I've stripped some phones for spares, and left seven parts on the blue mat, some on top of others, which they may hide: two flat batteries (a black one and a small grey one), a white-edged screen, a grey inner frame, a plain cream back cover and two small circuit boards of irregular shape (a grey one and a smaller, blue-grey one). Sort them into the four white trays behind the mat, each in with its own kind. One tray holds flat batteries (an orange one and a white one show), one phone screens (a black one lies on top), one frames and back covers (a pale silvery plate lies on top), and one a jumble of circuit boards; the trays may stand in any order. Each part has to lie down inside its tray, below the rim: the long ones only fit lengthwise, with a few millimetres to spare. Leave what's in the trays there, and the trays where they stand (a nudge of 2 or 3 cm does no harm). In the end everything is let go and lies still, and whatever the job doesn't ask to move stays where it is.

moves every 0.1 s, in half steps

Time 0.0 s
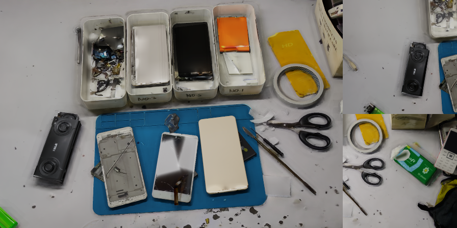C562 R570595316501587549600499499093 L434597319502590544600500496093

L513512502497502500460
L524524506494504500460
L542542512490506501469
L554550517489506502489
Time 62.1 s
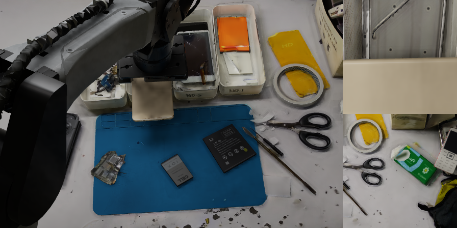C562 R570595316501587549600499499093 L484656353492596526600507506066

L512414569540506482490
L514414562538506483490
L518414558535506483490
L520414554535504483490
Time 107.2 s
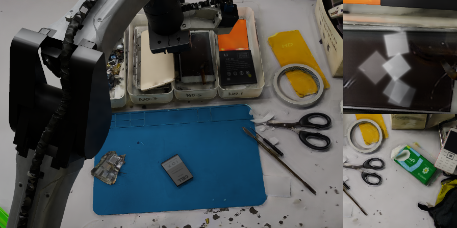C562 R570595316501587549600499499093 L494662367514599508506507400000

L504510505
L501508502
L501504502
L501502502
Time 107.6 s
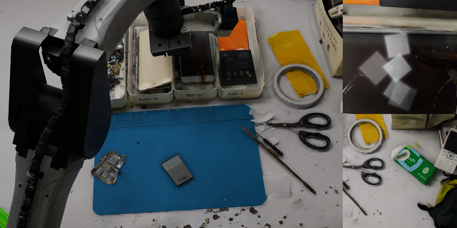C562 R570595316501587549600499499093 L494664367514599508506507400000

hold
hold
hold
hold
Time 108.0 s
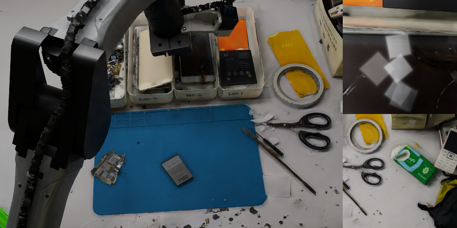C562 R570595316501587549600499499093 L495664368515599509506508400000

hold
hold
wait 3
L497500500
L494498500
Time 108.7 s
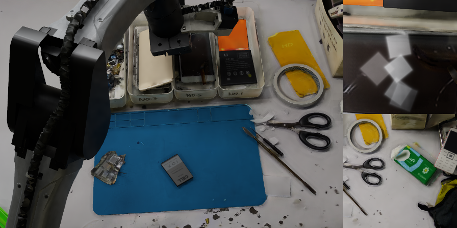C562 R570595316501587549600499499093 L494663368515599509506508401000

L490498501
L487498500
L486498502
L481498503
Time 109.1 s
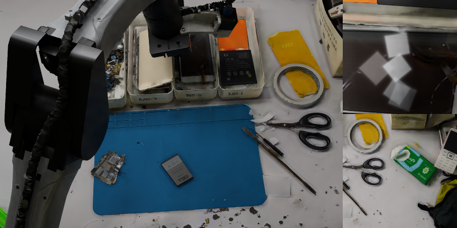C562 R570595316501587549600499499093 L494663367515599509506508400000

L478498505
L475500505
L473502505
L474504504
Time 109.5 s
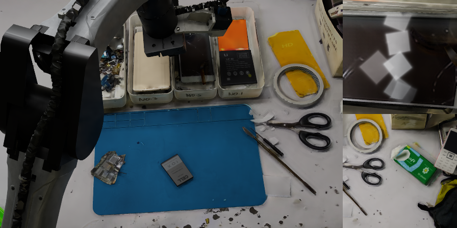C562 R570595316501587549600499499093 L491663367515599509507508401000

L481502503
L488502505
L493500504
L493500504
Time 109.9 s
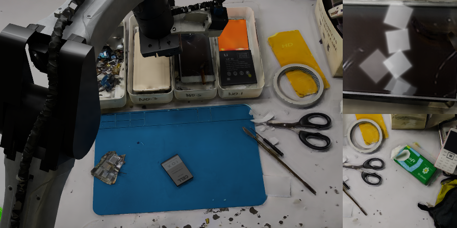C562 R570595316501587549600499499093 L490663367514599509507508401000

L493500504
L493500504
L494500502
hold
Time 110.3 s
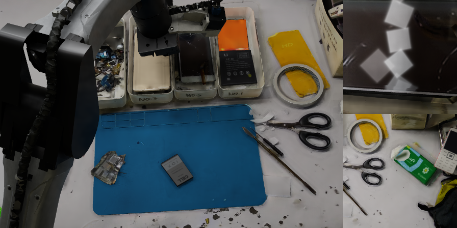C562 R570595316501587549600499499093 L489663367514599509506508401000

hold
hold
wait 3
L503488500
L503474500497498500500
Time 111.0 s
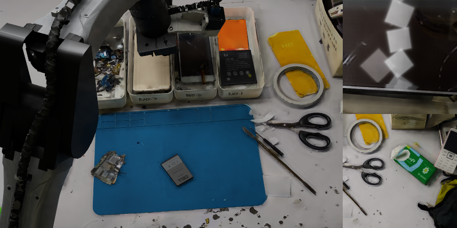C562 R570595316501587549600499499093 L489662368514599509506508401000

L490450479495492504500
L479434457492486507500
L463460426487484509500
L453480414488484510500
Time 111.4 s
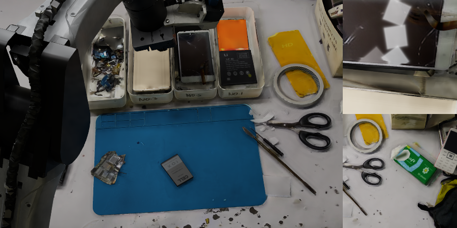C562 R570595316501587549600499499093 L487654361514599507509506401000

L449500412491486511500
L449512425495486510540
L448516436499486508540
L449514441501486507540
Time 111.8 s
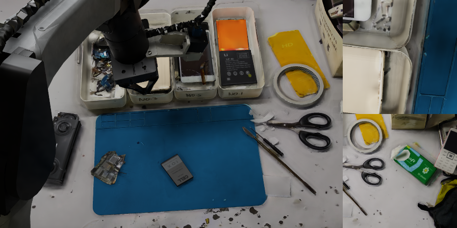C562 R570595316501587549600499499093 L479655345510599502514500401043

L451510442502488506539
L452510441502488506532
L452510438501488507513
L451512437499488508500
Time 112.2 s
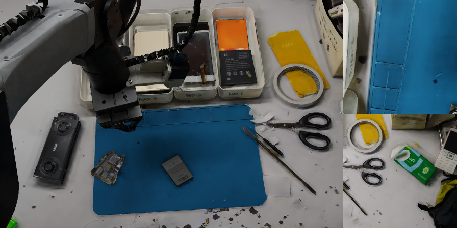C562 R570595316501587549600499499093 L472655333509600502518500402078

L451514437499488508500
L454514440499488508500
L465512459499490508500
L470510468499492508500
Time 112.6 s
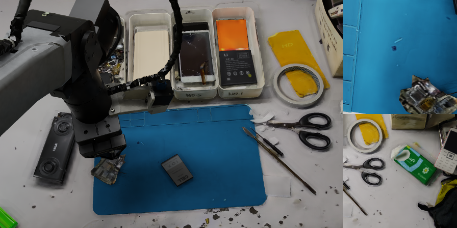C562 R570595316501587549600499499093 L467656323508600501522499402078

L472512471498492507500
L469514466497492508500
L471510469497492508500
L475508477497494508500
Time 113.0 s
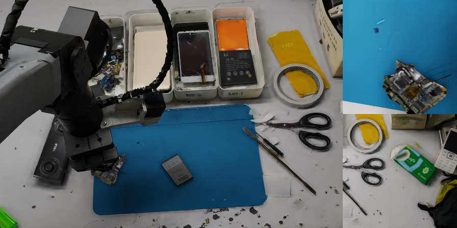C562 R570595316501587549600499499093 L464657318507600501524500403078

L479510481497494508500
L480510483495494507500
L480510483495494507500
L480510483497494505500
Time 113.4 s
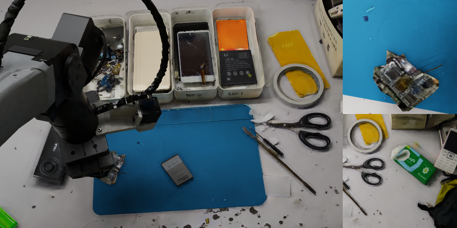C562 R570595316501587549600499499093 L462657316507600501525499403078

L482510482497494505500
L485508486497496505500
L489508493498496507500
L490508498497496505500
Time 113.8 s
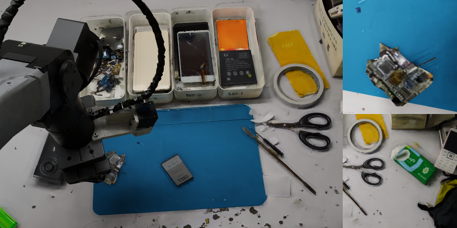C562 R570595316501587549600499499093 L461657314507600501526499403078

L490508495495496507500
L490508495495496507500
L490508495495496507500
L492508497497498505500
L493508495497498505500
L496508495
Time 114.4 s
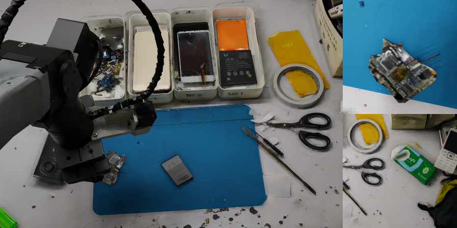C562 R570595316501587549600499499093 L460657314505600502527500404078

L498508494
L499506496
L500506494
L502502496
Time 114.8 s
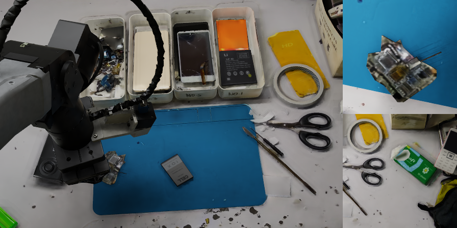C562 R570595316501587549600499499093 L460658314504600500528499404078

hold
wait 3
L504508502500506500500
L510516505500510500500
L519534507500518500500
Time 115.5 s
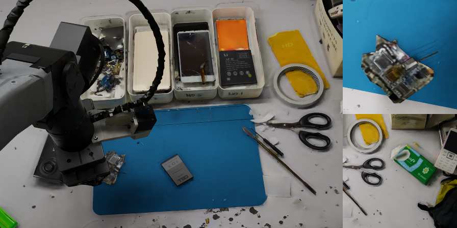C562 R570595316501587549600499499093 L460659313503600498526498404078

L526544512502524499500
L523540515504522499500
L518534518507518496500
L514528520507514496500
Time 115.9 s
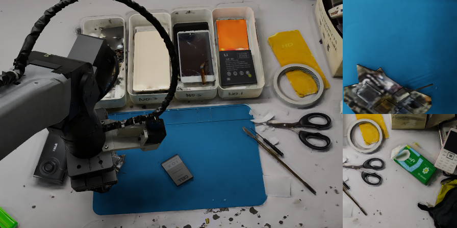C562 R570595316501587549600499499093 L462666313502600496518496402078

L513528518507512496500
L513522515507510496500
L510518512507508496500
L509516513506506498500
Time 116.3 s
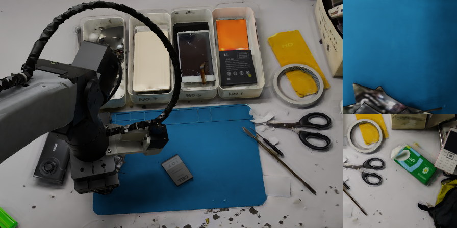C562 R570595316501587549600499499093 L463669314503600497516497401078

L508518512506504498500
L508520512506504498500
L506518510506504498500
L508510512506504498500
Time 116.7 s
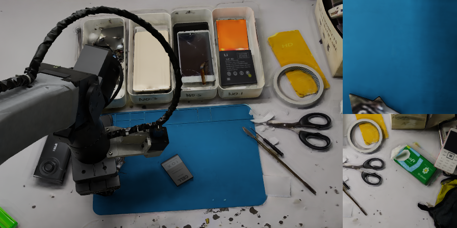C562 R570595316501587549600499499093 L463671314502600497515497401078

L507510508
L507510508
L507510508
L507510508
L507510508
L507510508
L507508508
L507508508
L507510508
L507510508
L507508508
L507510508
L507508508503504497469
L507508508503504497469
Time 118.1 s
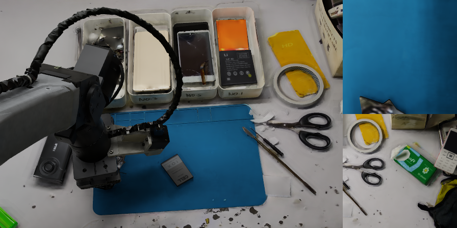C562 R570595316501587549600499499093 L463672315502600500515499401060

L507508502500504497483
L504508499497504497493
L504508499497502497493
L504508499497502497493
L503494497
L504480499
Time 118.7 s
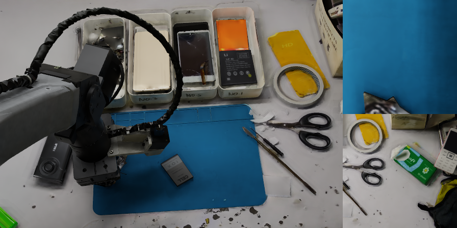C562 R570595316501587549600499499093 L463671315502600500515499401055

L504446499
L506412500
L504386520
L501370541502498496500
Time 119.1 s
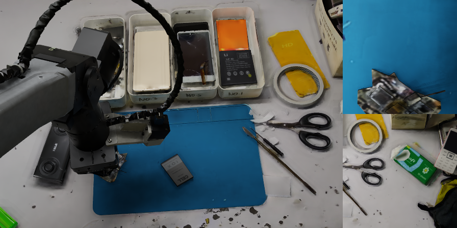C562 R570595316501587549600499499093 L464662318502600499514499401048

L497398561
L500500500500500500500
L500500500500500500500
L500504487
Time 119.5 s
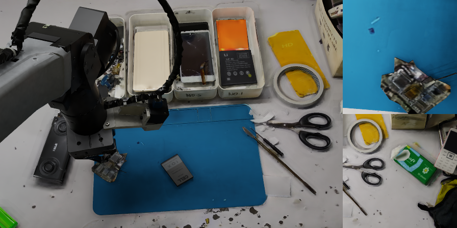C562 R570595316501587549600499499093 L463659320502600498514498401048

L507464526510500497500
L507468526513500497500
L503474516509500498500
L503476516509498498500
L502476514506498498500
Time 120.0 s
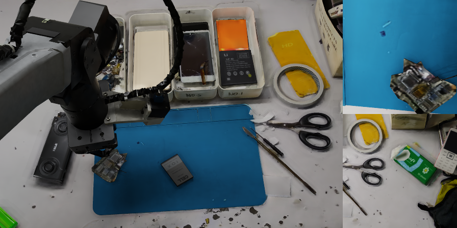C562 R570595316501587549600499499093 L464657322503600500514500401048

L503478513506498498500
L502480509
L500488500
L499492496
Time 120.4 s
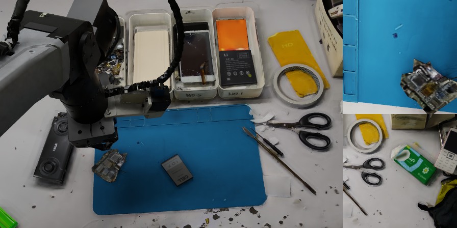C562 R570595316501587549600499499093 L465655323503600503514502401048

L500496497
hold
hold
hold
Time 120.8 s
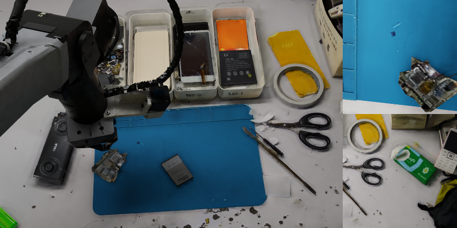C562 R570595316501587549600499499093 L464655323503600503514502401048

L502508496500502500531
L501516492500504500531
L500534482497508500517
L498550470494510500500
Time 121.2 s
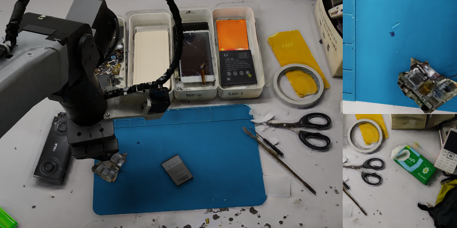C562 R570595316501587549600499499093 L464656322503600502514502401078

L498562464494512500500
L502560469496512498500
L506546482499512498500
L508538491502510496500
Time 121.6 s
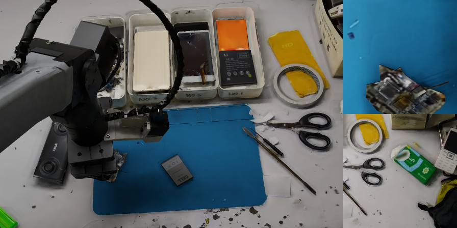C562 R570595316501587549600499499093 L463663317502600499511499401078

L506538495502508496500
L503538492499506498500
L503538492497506497500
L505538493497506497500
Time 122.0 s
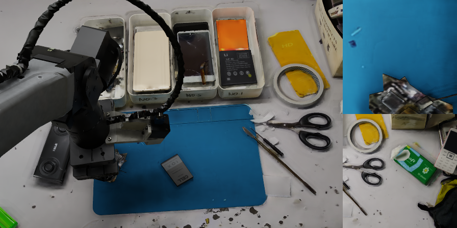C562 R570595316501587549600499499093 L464665318503600502510501400078

L504542489496506498500
L502542487494504500500
L501540489493504501500
L502540487493504501500
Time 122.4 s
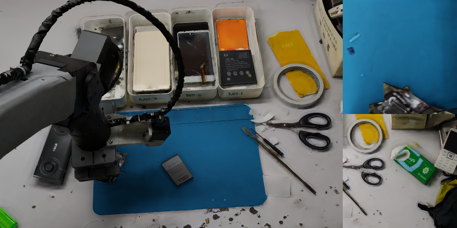C562 R570595316501587549600499499093 L464668318504600502509502400078

L501540486493504501500
L500536484493504501500
L500532484493504501500
L500528484493504501500
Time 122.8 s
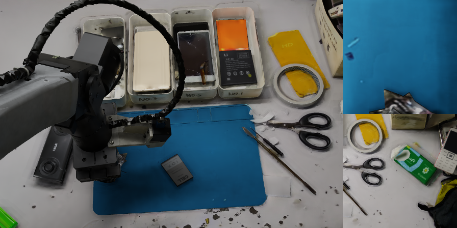C562 R570595316501587549600499499093 L464669319504600503509502400078

L498528483493504501500
L498528483493504501500
L500522484493504501500
L502512493
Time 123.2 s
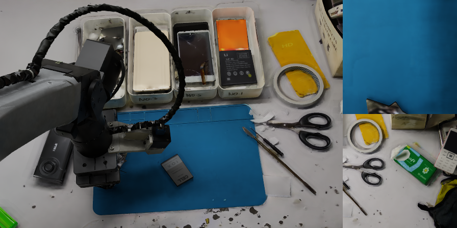C562 R570595316501587549600499499093 L464672317503600500508500400078

L503504497
L503504497
L502504499
L502504499
L500504497
L500504497
L500504497
L500504497
L500504497
L500504497
L503504497
L505504496
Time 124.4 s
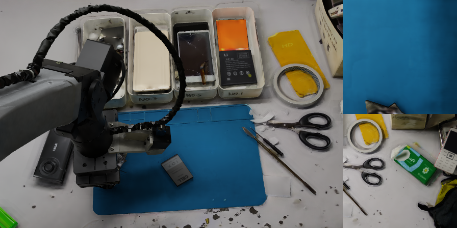C562 R570595316501587549600499499093 L464672317503600500507500400078

L505504496499498498469
L505504496499498498469
L503504497497498500483
L500504497498498501491
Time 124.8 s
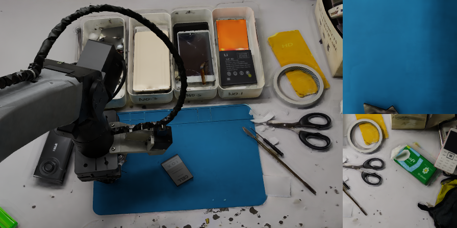C562 R570595316501587549600499499093 L464672317504600499507499400058

L500504497498498501491
L500504497498498501491
L500504497
L500504497
L500504497
L500504497
L500504497
L500504497
L500504497
L500504497
L500504497
L500504497
L500504497
L500504497
L500504497
L500490497
L500478497
L500444500
L500410500
L495380522503494500490
L493364541504492499490
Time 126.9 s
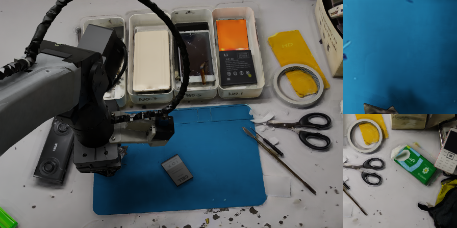C562 R570595316501587549600499499093 L466663319504600498506498400058

L487392559504488499490
L479430565501486502490
L474466565495484504490
L475484569493484504490
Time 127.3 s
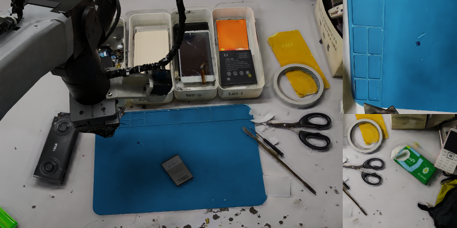C562 R570595316501587549600499499093 L465654331505600500511499401058

L477478578497484503490
L477472578501484502490
L480472554503486503490
L481474543501488502490
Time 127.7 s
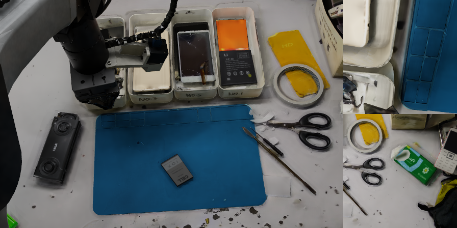C562 R570595316501587549600499499093 L464655343505600500516499401058

L483476536500488503490
L481476540501488502490
L480476535503488503490
L481476527501490502490
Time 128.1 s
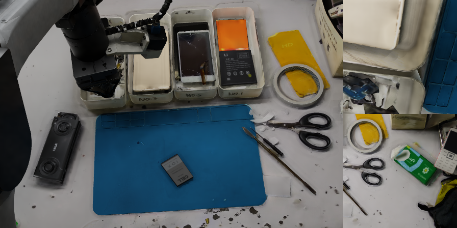C562 R570595316501587549600499499093 L464655349505600500519499402058

L483474523503490503490
L481474521503490503490
L483476520503490503490
L481476521503492503490
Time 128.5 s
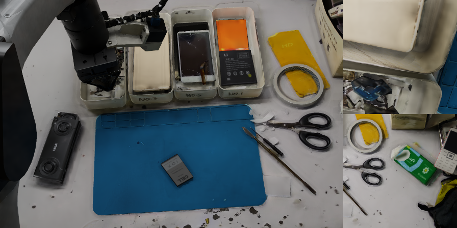C562 R570595316501587549600499499093 L464655352505600500520499402058

L481476521503492503490
L480476514503492503490
L481474508503492503490
L483474504500494503490
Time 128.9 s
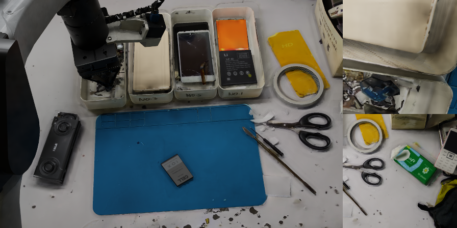C562 R570595316501587549600499499093 L464655353505600500521498402058

L483474504503494503490
L484476506503494503490
L483478504503494503490
L484478503503494503490
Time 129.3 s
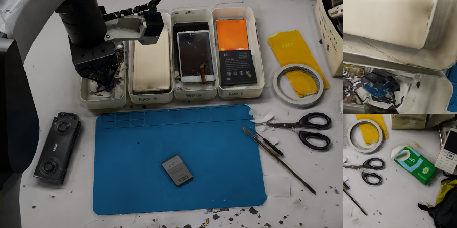C562 R570595316501587549600499499093 L463654354505600499523498403058

L488480505
L493486501
L496490501
L498492501
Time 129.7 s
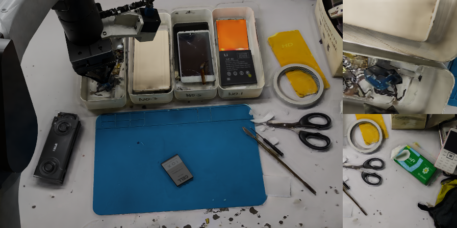C562 R570595316501587549600499499093 L462653354505600499524498403058

L498492501
L500492503
L501492502
L501492502
L501492502
L501494502
